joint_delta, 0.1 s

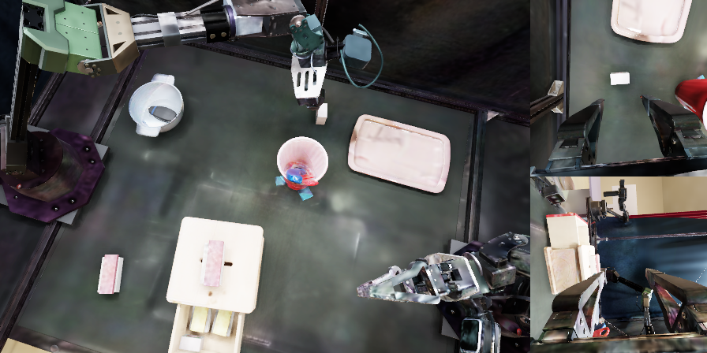R joints -19 -35 77 -62 -61 -50, -73 -185 225, -50 87 -1, 0 1 100, 58. L joints 32 37 -30 -6 66 25, 301 -37 100, 6 -32 -95, -98 -18 0, 52. Camera -116 -45 723, 32 9 -94, 27 -96 0

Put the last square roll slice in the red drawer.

R500500500500500500499 L498532492498476501501
